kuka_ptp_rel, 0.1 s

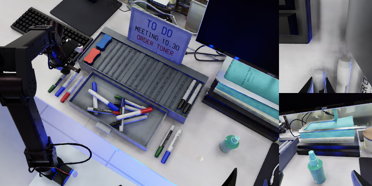R joints 12 1 1 -2 1 10, 241 -256 164, 98 19 -8, 18 -97 -17, 88. L joints 29 109 76 -50 3 31, 327 477 20, 6 0 -100, -4 -100 0, 14. Camera 25 -26 867, 38 21 -90, 48 -88 0

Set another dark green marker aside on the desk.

L: PTP_REL {A1 -0.01, A2 0.01, A3 0.09, A4 -0.03, A5 -0.17, A6 -0.06}
L: GRIP(25.8)
